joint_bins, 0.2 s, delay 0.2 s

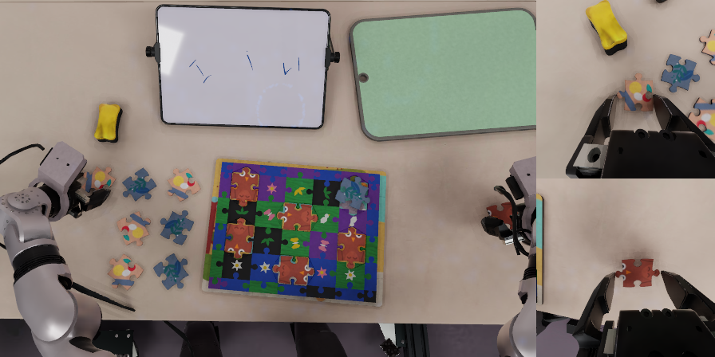R joints -69 -74 68 49 45 47 58, 282 -380 46, 27 8 -96, 24 -97 -1, 67. L joints -63 56 -50 74 -34 10 -63, 360 305 12, 46 -31 -83, -55 -83 1, 53. Camera 151 -1 859, 24 0 -97, -2 -100 -1

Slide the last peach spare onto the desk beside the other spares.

128 128 128 128 128 128 128 180 129 128 128 128 128 128 128 137
